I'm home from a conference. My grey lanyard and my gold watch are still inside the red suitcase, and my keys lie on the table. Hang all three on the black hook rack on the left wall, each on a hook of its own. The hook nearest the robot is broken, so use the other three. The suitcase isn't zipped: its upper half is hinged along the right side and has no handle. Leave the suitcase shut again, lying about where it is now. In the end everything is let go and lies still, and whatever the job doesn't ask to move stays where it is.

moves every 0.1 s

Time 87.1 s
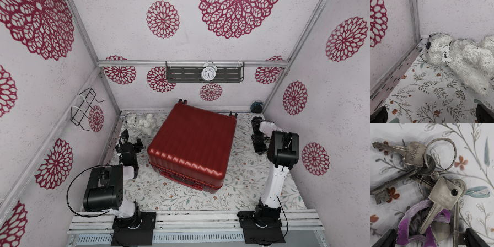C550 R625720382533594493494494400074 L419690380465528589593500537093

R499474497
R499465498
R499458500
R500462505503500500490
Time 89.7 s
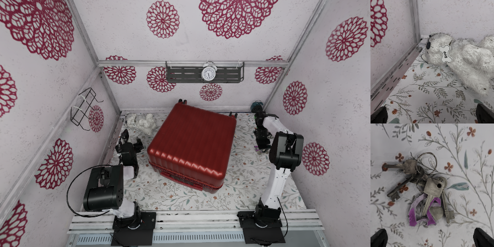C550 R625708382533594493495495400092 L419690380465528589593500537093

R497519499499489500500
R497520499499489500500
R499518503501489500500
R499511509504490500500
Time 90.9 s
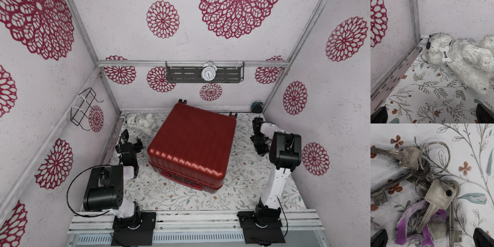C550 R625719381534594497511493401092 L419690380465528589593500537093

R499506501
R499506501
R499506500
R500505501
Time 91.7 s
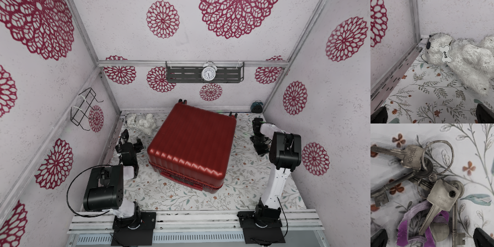C550 R624720382533594498512494401092 L419690380465528589593500537093

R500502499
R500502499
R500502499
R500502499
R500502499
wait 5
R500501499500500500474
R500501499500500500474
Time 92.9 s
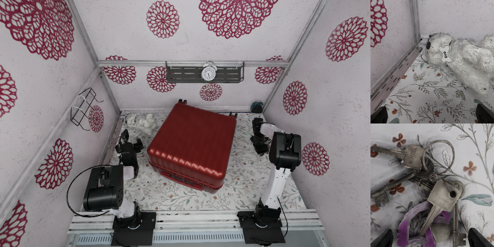C550 R624720382533594498512494401080 L419690380465528589593500537093

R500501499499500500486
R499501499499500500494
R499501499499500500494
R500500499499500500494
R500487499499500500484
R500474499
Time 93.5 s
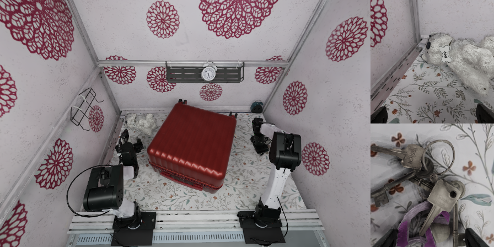C550 R624720382533594498512494401073 L419690380465528589593500537093

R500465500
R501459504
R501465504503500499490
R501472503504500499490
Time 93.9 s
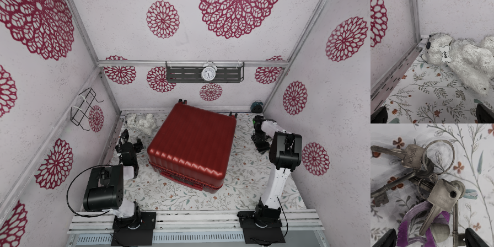C550 R624715381532594494512490401073 L419690380465528589593500537093

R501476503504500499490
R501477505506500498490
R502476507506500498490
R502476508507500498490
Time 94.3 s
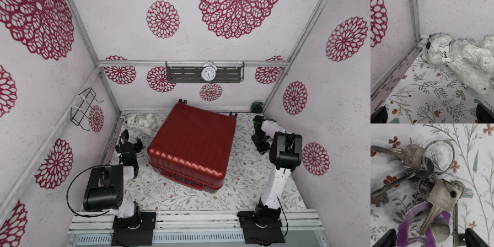C550 R624714380532594493512489401073 L419690380465528589593500537093

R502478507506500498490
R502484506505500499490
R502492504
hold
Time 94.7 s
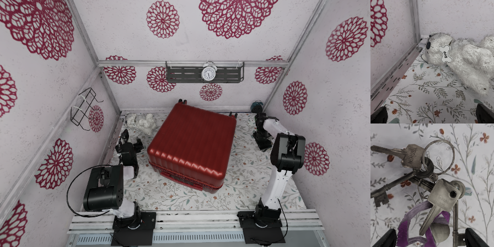C550 R624709382533594498512494401073 L419690380465528589593500537093

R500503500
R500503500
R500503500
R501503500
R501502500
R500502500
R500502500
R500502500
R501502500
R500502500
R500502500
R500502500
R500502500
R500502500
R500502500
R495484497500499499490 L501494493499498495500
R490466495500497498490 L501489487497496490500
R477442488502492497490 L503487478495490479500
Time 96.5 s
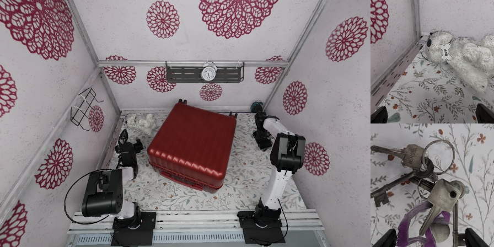C550 R623706381533594497513493401073 L420688377465531588592496538093

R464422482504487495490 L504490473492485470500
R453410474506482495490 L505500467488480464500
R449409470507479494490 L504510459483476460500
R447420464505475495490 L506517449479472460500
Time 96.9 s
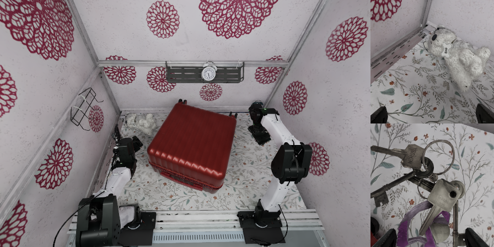C550 R607681377536593512533500406073 L422682370465547581579469552093

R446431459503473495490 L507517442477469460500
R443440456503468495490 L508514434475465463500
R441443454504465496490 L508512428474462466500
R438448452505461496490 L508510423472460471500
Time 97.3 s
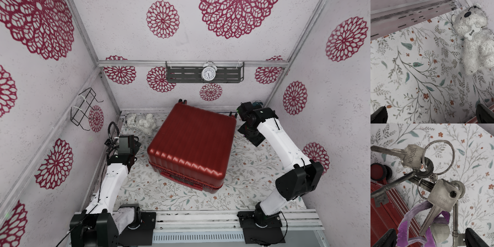C550 R588664367532591526560502420073 L425682359467571563551457575093

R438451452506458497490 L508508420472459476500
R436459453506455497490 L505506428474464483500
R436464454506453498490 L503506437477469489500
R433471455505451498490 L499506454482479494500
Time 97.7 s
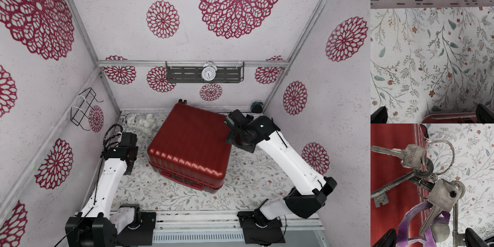C550 R562650349514588545593503465073 L429682340469589533511469594093

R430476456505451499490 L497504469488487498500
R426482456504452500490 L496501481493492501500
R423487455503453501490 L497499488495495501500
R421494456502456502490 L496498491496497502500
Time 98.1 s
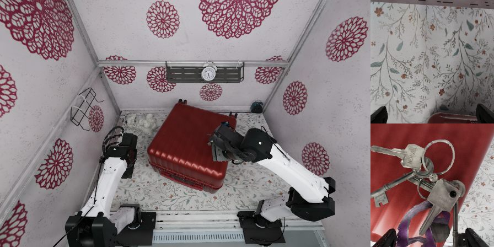C550 R539645334491587549599500517073 L429683336469592526504474597093

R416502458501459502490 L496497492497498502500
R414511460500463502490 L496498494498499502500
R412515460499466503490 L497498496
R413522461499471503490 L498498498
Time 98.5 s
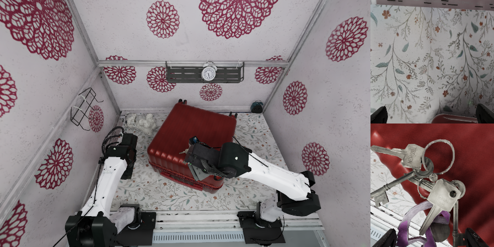C550 R514650320478588542584496553073 L429683334468592523503477597093

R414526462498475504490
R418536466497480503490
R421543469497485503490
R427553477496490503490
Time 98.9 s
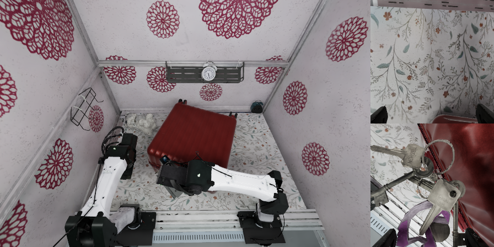C550 R491666310475590535572493569073 L428683334467592523503477597093

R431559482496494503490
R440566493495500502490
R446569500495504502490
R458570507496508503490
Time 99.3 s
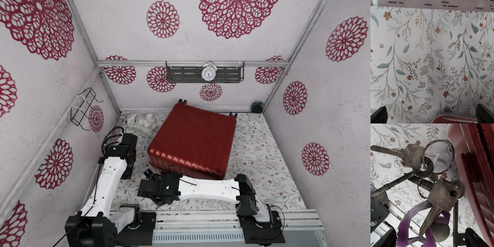C550 R476691308482593532570489571073 L428683334467592523503477597093

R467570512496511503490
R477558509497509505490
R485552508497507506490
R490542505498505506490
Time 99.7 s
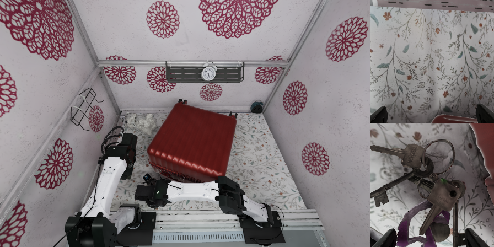C550 R471709311486594532573488567073 L428682334467592523503477597093

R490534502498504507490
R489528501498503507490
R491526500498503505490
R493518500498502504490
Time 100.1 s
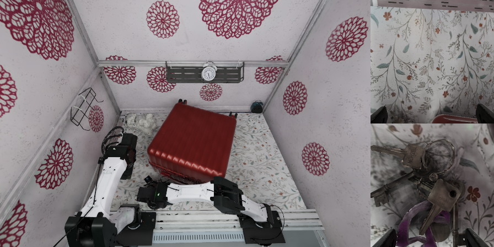C550 R470718311484593532575490566073 L428682334467592523503477597093

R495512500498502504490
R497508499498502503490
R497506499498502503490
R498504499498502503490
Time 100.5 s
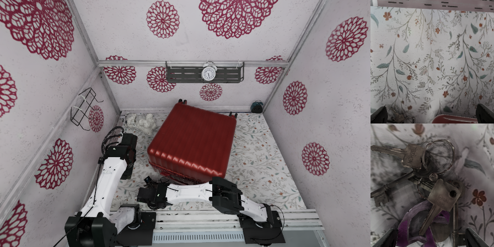C550 R469720311483593532575490566073 L428682334467592523503477597093

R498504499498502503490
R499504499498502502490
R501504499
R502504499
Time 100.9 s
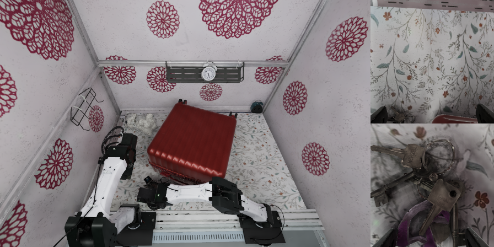C550 R468720311482593532576492565073 L428682334467592523503477597093

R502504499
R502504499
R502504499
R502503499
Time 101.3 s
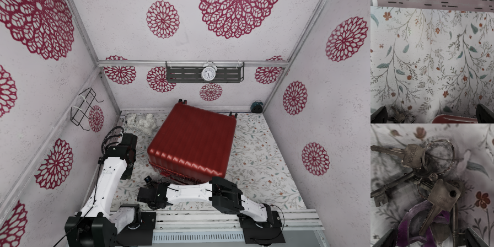C550 R468720311481593532576493564073 L428682334467592523503477597093

R503503499
R503503498499500499516
R503503499499500499516
R503503499499500499513
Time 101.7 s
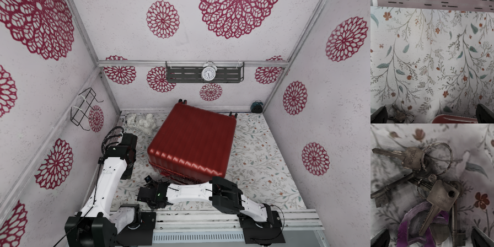C550 R468720312481593532577494564087 L428682334467592523503477597093

R503504498
R503504497
R503503497
R505487494
R507470491
R514447480493496501500
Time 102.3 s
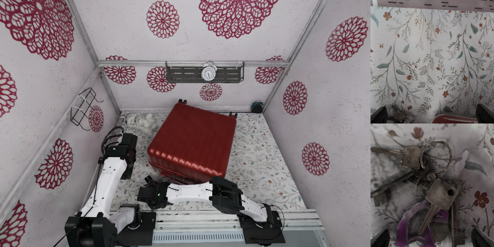C550 R469720311482593531577493564088 L428682334467592523503477597093

R521424471488494504500
R528403470484493511500
R534395472481493515500
R544403480480493516500 L510496487498505501500
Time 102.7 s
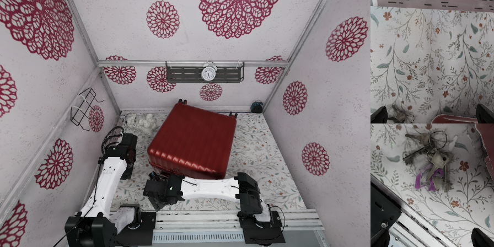C550 R478693304471595515574511566088 L429682334467592523503477597093

R550414490479495516500 L519491474496509502500
R556424498481496517490 L534500459489522503500
R558427500482497519490 L541512449483531505500
R561430503485498523487 L544524450478538507500
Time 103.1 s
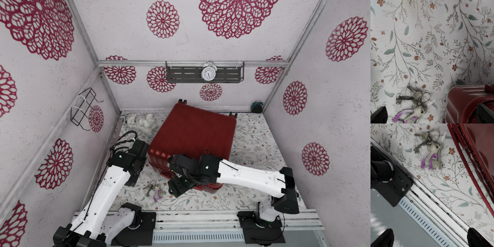C550 R496670307455589500572536559077 L443682325474593527533482593093

R562431505487500526493 L543530454476539509500
R565438509492502528488 L547534461478539510500
R565443511495504530492 L553538464480539510500
R567453515501507531486 L548552470490527506500
